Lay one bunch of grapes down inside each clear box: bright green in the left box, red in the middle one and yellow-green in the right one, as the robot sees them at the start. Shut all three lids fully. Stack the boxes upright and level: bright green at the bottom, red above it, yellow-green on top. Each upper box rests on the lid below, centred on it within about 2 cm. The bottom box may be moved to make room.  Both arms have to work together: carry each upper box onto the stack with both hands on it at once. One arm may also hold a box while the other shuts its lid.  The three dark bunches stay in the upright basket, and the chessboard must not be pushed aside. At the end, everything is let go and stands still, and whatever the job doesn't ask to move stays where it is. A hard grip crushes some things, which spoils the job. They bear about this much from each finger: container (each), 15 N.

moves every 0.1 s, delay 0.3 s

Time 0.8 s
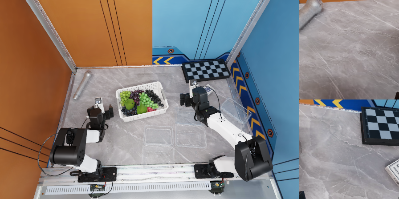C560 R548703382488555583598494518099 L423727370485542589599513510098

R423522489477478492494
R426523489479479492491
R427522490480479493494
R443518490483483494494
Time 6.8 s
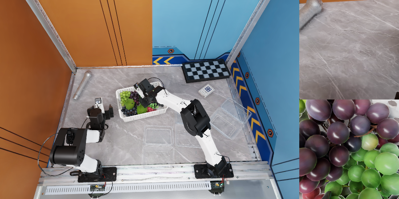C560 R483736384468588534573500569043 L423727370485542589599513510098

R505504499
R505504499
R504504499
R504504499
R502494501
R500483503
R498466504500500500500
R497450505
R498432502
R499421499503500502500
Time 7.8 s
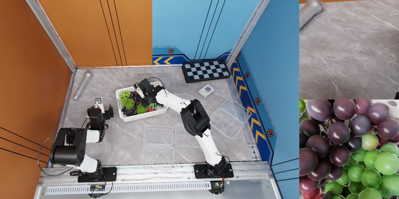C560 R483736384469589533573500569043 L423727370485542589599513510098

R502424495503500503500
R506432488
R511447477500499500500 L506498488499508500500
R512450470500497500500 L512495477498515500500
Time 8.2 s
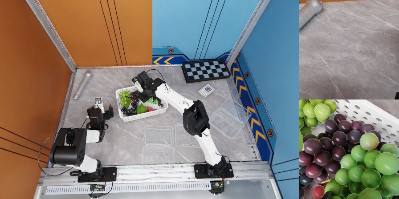C560 R482721385468589534573500569043 L423727370485542589599513510098

R513453455502493502500 L523490456495529501500
R514457443503489503500 L531485444495539501500
R515466431504485504500 L542490435492548502495
R509469431506482507500 L553502429488554503495
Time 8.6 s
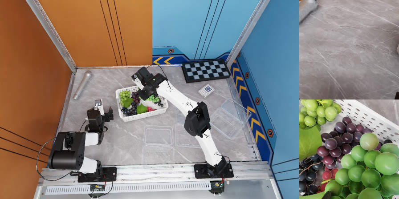C560 R484712381470590531572500570043 L424726365491544589599513503098

R507475430506481508500 L566517428483557503480
R506478430506480509500 L573523427480558502483
R507480430506480509500 L580519436483557500462
R507482429506480509500 L582514443486555499470
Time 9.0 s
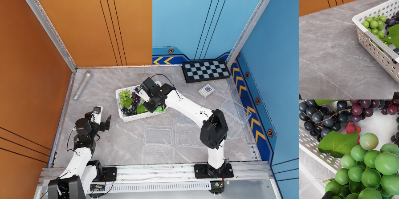C560 R493710357470592524561499579043 L432717350523543587592518466090

R507483429505480509500 L583514451489552499460
R508486429504481509500 L578512460492546499467
R509489431503482509500 L562505474496536498464
R510492432503482508500 L548498486500527497480
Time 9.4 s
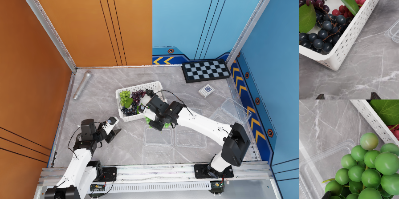C560 R498711332465592518544500590043 L455724332562557553560509420042

R509493434502483508500 L528489499504515496500
R509495436502484507500 L517486504506508495500
R507494450501489507500 L509487503505504495500
R506493463501493506500 L507489502503504496500
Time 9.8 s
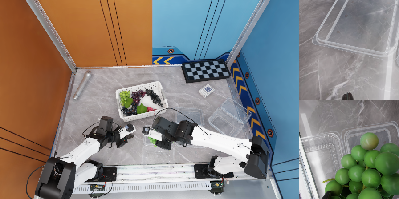C560 R504712307460591510523500597043 L474731322575564519526498403000

R502491483501499506500 L506490501502504496500
R500491495501502506500 L506491500502503496500
R499490501501503505500 L505492500501503497500
R499489502501503506500 L503495500
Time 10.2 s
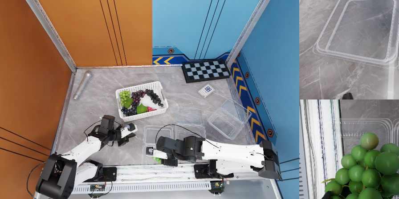C560 R507713289457590502506501600043 L476730323576562519523501403000

R498489501501502506500 L502496501
R498488501501502506500
R498490501501501505500
R498494501501501503500 L499502499
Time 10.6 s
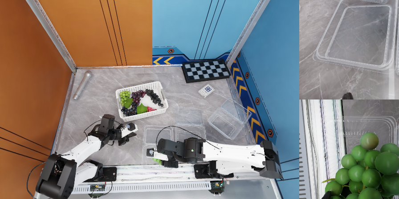C560 R508714288457590502507501600043 L477727324578559518521502402000

R499498500 L499502499
L499502499
L499502499
L499502500
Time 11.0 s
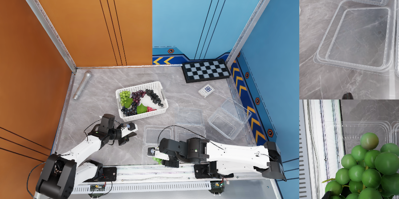C560 R507711288453588504508500600043 L477727324579559518520502402000

hold
R494511501
R488522502
R483534504
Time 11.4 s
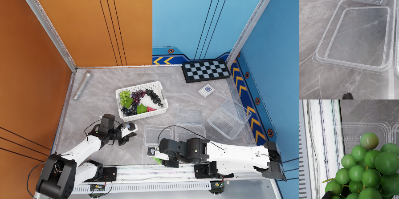C560 R507711288453588504509500600043 L477727323579559517520502402000

R478540505
R478533504
R480530504501501503500
R484527503501501504500
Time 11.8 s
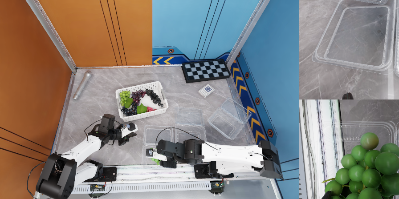C560 R505718289454589504508500600043 L477727323579559517520501402000

R489521503501501503500
R494520502500501501500
R496518501
R498517501
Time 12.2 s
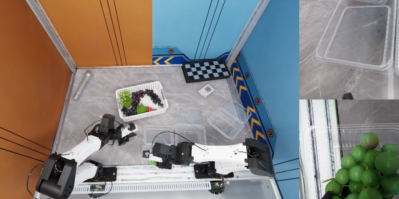C560 R501729289454589504509500600043 L477727323579559517520501402000

R502516500499500497500
R503513500499500496500
R505512500499500496500
R506511500499500496500
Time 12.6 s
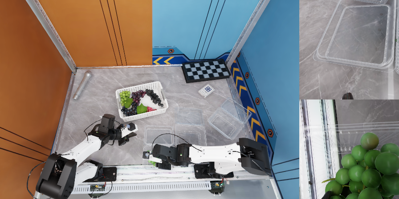C560 R501734289454588505509500600043 L477727323579559517520501402000

R508512499499500495500
R510513499499500494500
R511515499499500494500
R512515499499500493500
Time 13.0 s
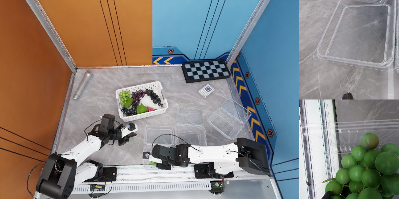C560 R502735289454589504509500600043 L477727323579559517520501402000

R511514499499500493500
R511513499499500493500
R511513499499500493500
R511513499499500493500
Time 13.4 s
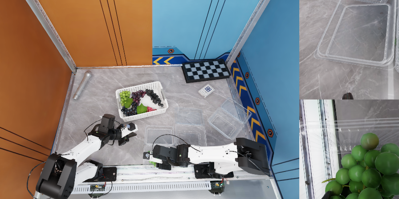C560 R502736289455589504509500600043 L477727323579559517520501402000

R511513499499500493500
R511513499499500493500
R511512499499500494500
R511512499499500493500
R512512498499500493500
R512511498499500493500
R512511498499500493500
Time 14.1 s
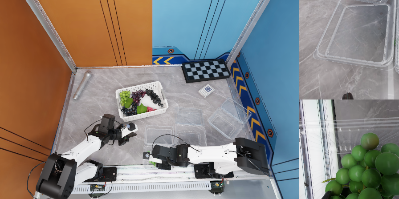C560 R502737290455589505510500600043 L477727323579560517520501402000

R512511498498500493500
R512511498498500493500 L506508500
R512511498498500493500 L513516500
R512511498498500493500 L519527500
R512511498498500493500 L521533500
R512511498498500493500 L518531503502496499500
R512511498498500493500 L515525507504496498500
R512511498498500493500 L517512509505496497500
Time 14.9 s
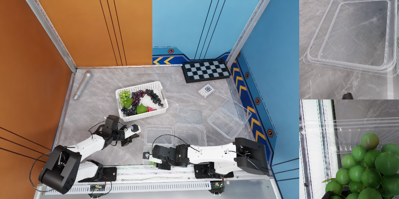C560 R502737290455589505510499600043 L481734322578561514517500401000

R512511498499500493500 L520502509505496496500
R512511498499500493500 L519500504502496498500
R512511498498500493500 L517501502500496499500
R512511498498500493500 L510501503500496500500
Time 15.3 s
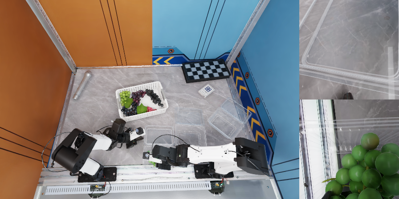C560 R501737290455589505510499600043 L487742323578561514517501401000

R512511498498500493500 L505501503499496500500
R512511498498500493500 L502496505499497500500
R512511498498500493500 L502490507
R512511498498500493500 L505484512
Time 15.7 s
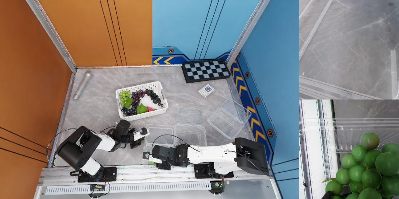C560 R502737290455589505510499600043 L492742323578560517518503402000

R512511497498500493500 L508478516
R512510497498500494500 L512470517
R512510497498500494500 L513466516
R512510496497499494500 L511460509500504498500
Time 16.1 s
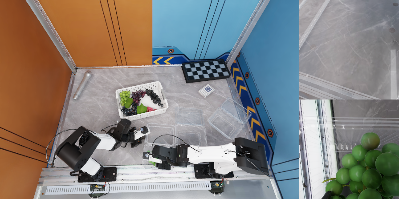C560 R502737290455589506510499599043 L492741325577561517519502402000

R512510495497499494500 L509456503499508498500
R511510495497499494500 L507456490498513497500
R511510495497499494500 L505458478497518497500
R511510495497499494500 L503464465496519498500
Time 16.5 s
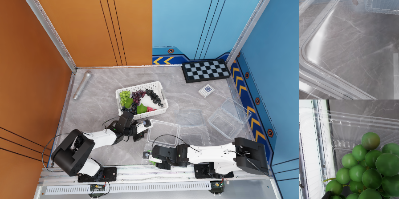C560 R502737291455589507511497599043 L496730331578560518519504402000

R511510495497499494500 L501467458496518498500
R511510495497499494500 L500471457496516498500
R511510495497499494500 L500474459496514499500
R511509495497499494500 L501482471496511499500
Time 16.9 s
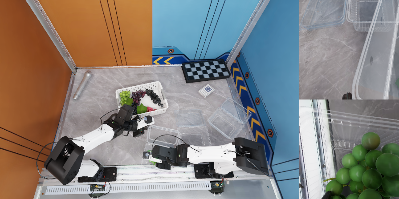C560 R502737291455589507511497599043 L498717329581558509507506400000

R511509495497499494500 L500490481496507499500
R511510495497499494500 L499496488496504499500
R511509495497499494500 L499497491497503499500
R511509495497499494500 L500496493498503498500
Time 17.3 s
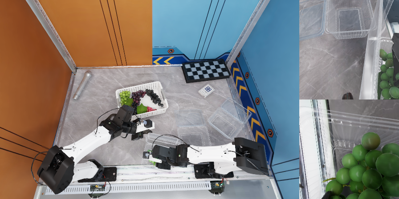C560 R502737291455589507511497599043 L499710320582558499496505400000

R511509495497499494500 L501495493499502498500
R511510495497499494500 L501495495
R511510495497499494500 L501496497
R511510495497499494500 L501498498
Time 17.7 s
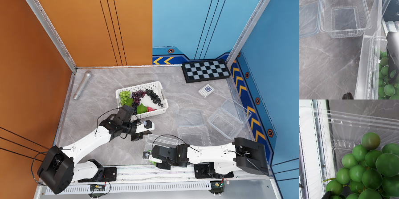C560 R502737291455589507511497599043 L499710319581558497494502400000

R511509495497499494500
R511509495497499494500
R511509495497499494500
R511509495497499494500
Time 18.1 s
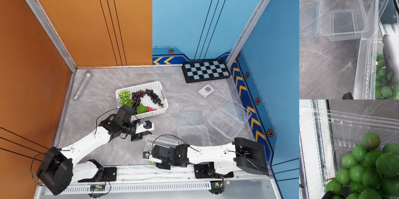C560 R502737291455589507511498599043 L499709318582557496493503400000

R511509495497499494500
R505509501497499496500 L494501508
R498509508498499497500 L488501516
R488509514498497498500 L480500522
R481509520498495498500 L474500527
R477509522498493498500 L470502524
R476509522498491497500 L468503519499503501500
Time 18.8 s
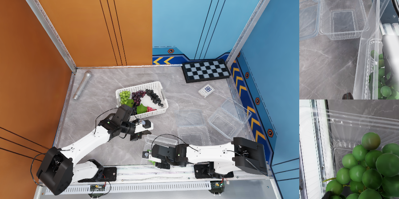C560 R500737292455589507511498599043 L497708320582556496494502400000

R476509520497490496500 L468504516499503500500
R476509520497489496500 L468503515499503500500
R477509519497489496500 L467503515499503500500
R478510519497489495500 L467503515499503500500
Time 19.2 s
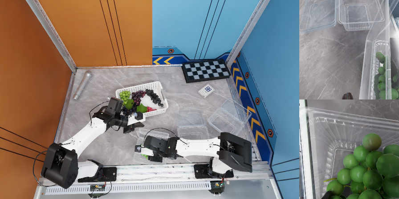C560 R490737300453588505506498600043 L487708330582557499497503400000

R479510518497489495500 L467503515498503500500
R479510519497489495500 L468503513498503499500
R482510517497490495500 L470503512498504499500
R485511515497491495500 L473502508498504499500
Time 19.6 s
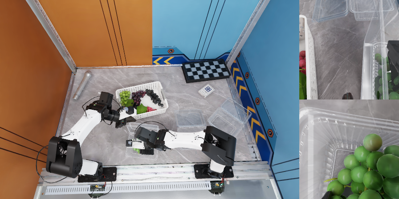C560 R478737307452588501498498600043 L476708337582557501499504400000

R489511512497492495500 L478502505497503499500
R493511509496493495500 L483502502497503499500
R496511507496494495500 L486502501496502498500
R499511505496495495500 L488502501496502498500
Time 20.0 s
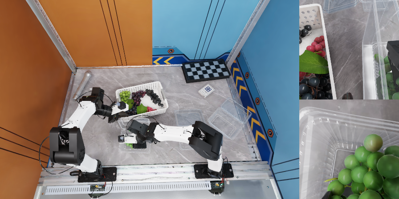C560 R469737313452588497489497599043 L466708344582558502499505400000

R501511504497496495500 L490502500496501498500
R502511503497497495500 L492501499496501498500
R504511502497498495500 L495501497496501498500
R506511501497499495500 L496501497495501498500
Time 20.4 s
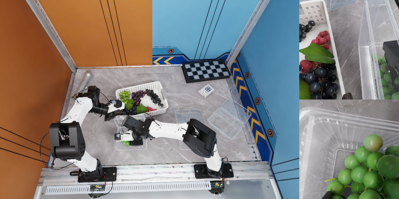C560 R464737316453588494484498599043 L462709346582558501497506400000

R510511499496499494500 L498502496495500498500
R513511497496499493500 L498502496495500498500
R516511496495499491500 L498502496495500499500
R515511496495500492500 L498502496495500499500
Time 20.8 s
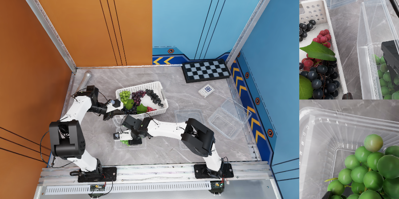C560 R463737317453588494483498598043 L461708347582558501496507400000

R514511497496500492500 L499502497496499499500
R514511497496500493500 L499501498497499499500
R514511497496500493500
R513511497496500493500
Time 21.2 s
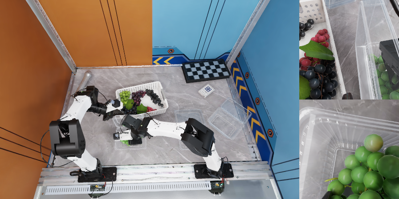C560 R463737316454588493482498598043 L460709346582557499496504400000

R513511497496500493500
R513511497496500493500
R513511497496500494500
R512511497497500494500
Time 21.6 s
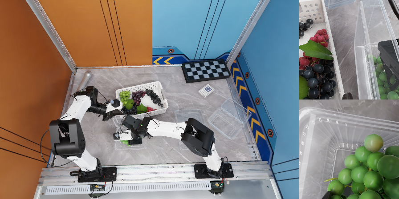C560 R463737316454589493482499598043 L460709346582557499497503400000

R511511497498501494500
R510510496498501494500
R510510496498501495500
R507506497499501496500
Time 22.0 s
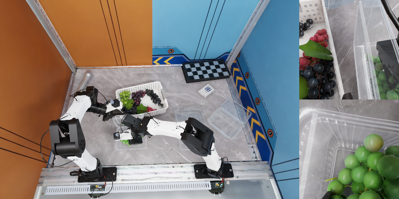C560 R464737317455589491481500598043 L460709346582557499497502400000

R504503498500501498500
R501499499500500499516
R498496500501500501516
R497496501502501501510
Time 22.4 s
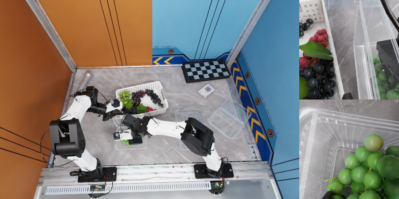C560 R464737317455589491481500598043 L460709346582557499497502400000

R496496503503501502500
R496488504503501502519
R496479504503501502519
R498461504503501502513
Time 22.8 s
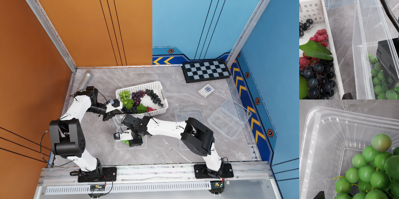C560 R465737315456589489480503598058 L460709346582557499497502400000

R499445502502501503500
R499429504504500506500
R498418506505500510500
R520422500506500512500
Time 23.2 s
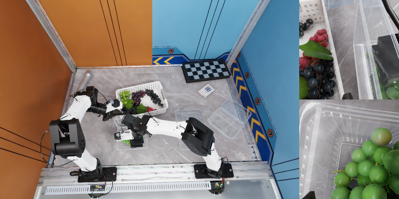C560 R468736315462592488481505598078 L460709346582557499497502400000

R539432492507500512500
R559446491506499511500
R564457495506499511500
R560468517506498512500 L502497490500499500500
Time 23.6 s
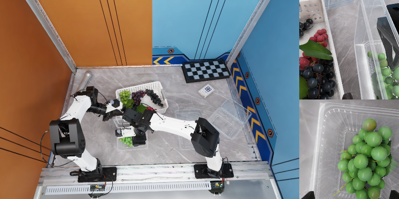C560 R475723315464593488483506598079 L460709346582557499497502400000

R557475533506497512500 L504494480500497500500
R550480550506496513500 L507493464501497500500
R546483556506494512500 L508490456504497500500
R524482566507493513495 L506499453504498500500
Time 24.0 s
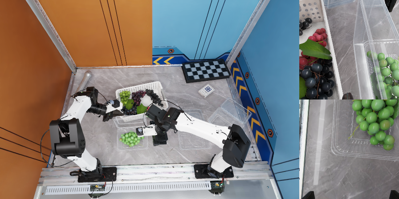C560 R501715315465593489487507599079 L460710344582557498498500400000

R503482575507492512495 L504510454503499500500
R476484583508493512491 L500521458
R464485583508495512491 L498526462503500500500
R455490575508496511491 L499526472504501500500
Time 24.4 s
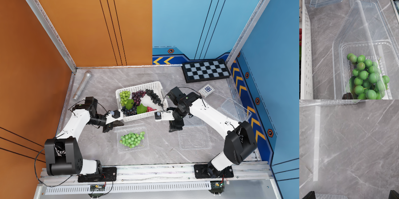C560 R519715335462592488492510599076 L462710329582557501501500400000

R453494570507497510491 L499525480506501500500
R458495554507498509491 L500523491507501500500
R464494541507498508493 L499521497508501500500
R474487522506498507500 L500518503508501500500
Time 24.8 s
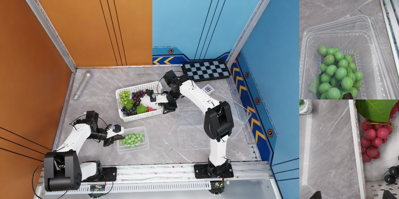C560 R510718360459590487489509599063 L462720315582557499501496400000

R480481514507499507500 L497523502507501503500
R483479508507499508500 L495522502505501505500
R484479507507498508500 L493521501504502509500
R484479508508498508500 L491509500503502511500
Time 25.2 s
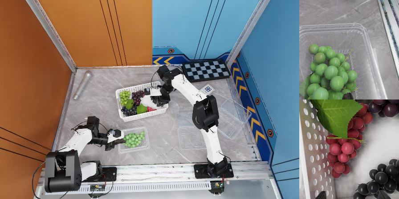C560 R504723371459590486489510599055 L464724312586551501502499400000

R484479508508498508500 L490498499503502513500
R485479508508499507500 L478491508503500516500
R487481508507499506500 L466486515502498519500
R491482507506500505500 L452497525500496520500
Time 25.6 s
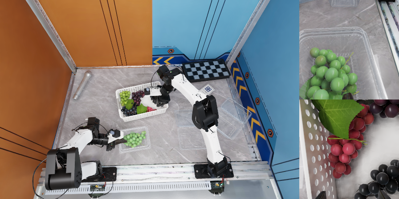C560 R503722371458590485488511599055 L465724313588547502502500400000

R496485505505500503500 L445512526498496521500
R500490503503500502500 L451520518497498519500
R501496501 L460518513499501517500
L476509506501503512500
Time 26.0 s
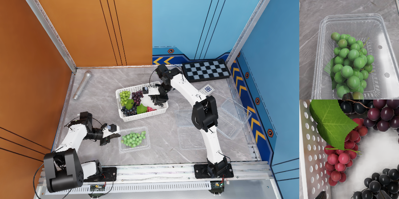C560 R500719372454588489486506599055 L454721321580560509509503400000

R502504500 L486504503501503509500
R502504500 L493501499501503506500
R502504499 L494499500501503505500
R502504499 L495499500501503504500
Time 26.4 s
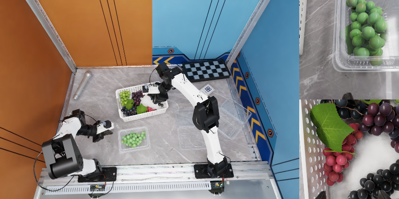C560 R499717373452587491486503599055 L443726325572569510513501401000

R501503499 L496498500501502504500
R501503499 L497498500501502503500
R501503499 L498499499
R501503499
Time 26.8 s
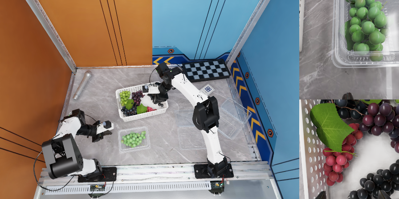C560 R499717373452587491486503599055 L442726325570571509511501401000

R501504499
R501503499
R501503499
R501503499
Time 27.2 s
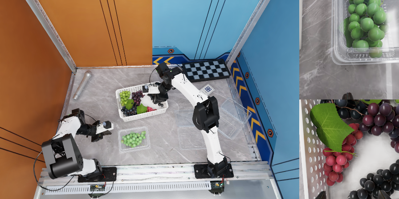C560 R499717373452587491486503599055 L442726325568572508510502400000

R501503499
R501503499
R501503499
R501503499
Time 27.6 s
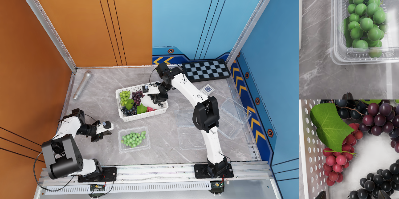C560 R499717373452587491486503599055 L442726325568573508510502400000

R501503499
R500502499
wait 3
R492508499
R484515497
R474524496
R465530495
R469527498501500500500
